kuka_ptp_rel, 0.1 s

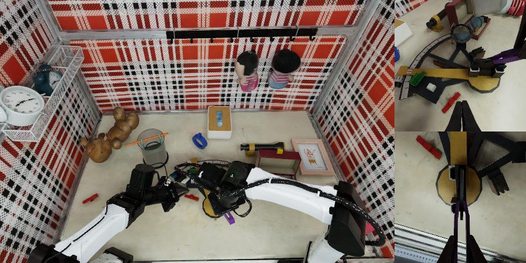R joints 60 97 79 -67 5 39, 178 -29 139, 11 4 -99, 35 -94 0, 17. L joints -21 63 26 -4 37 28, 237 99 137, 34 -78 -52, -92 -40 0, 0. Camera -124 52 898, 64 0 -77, -1 -100 -1

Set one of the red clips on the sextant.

R: PTP_REL {A1 -0.39, A2 1.01, A3 1.13, A4 -0.69, A5 -0.46, A6 -0.39}
R: GRIP(0.0)
